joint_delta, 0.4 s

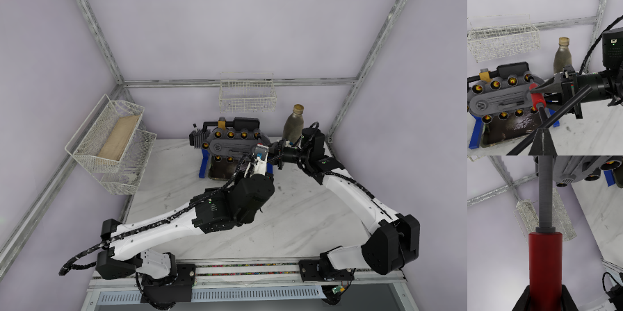R joints 19 82 70 -9 -48 95, 350 -55 336, 36 90 -23, -40 -7 -91, 24. L joints -75 82 91 -31 -53 -16, 226 -28 420, 92 -33 -23, -35 -94 -3, 0. Camera -118 58 881, 64 -1 -77, -2 -100 0

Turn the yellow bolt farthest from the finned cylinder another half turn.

R495482477512477474476 L485512486520486492500
